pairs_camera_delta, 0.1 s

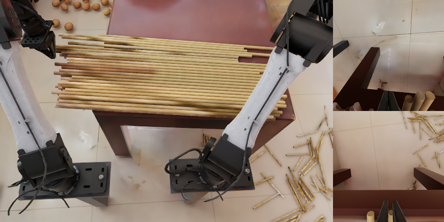R 420 -192 777, 25 41 88, -4 91 -42, 8. L -364 -178 743, 9 56 82, 4 -83 56, 3. Camera 608, 4 -46 -89

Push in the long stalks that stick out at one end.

R: position x=-1 y=+4 z=+7 rotation rx=-0.7 ry=-0.2 rz=+0.0 | L: position x=+4 y=+12 z=+4 rotation rx=-2.1 ry=+0.7 rz=-0.9 grip=+1
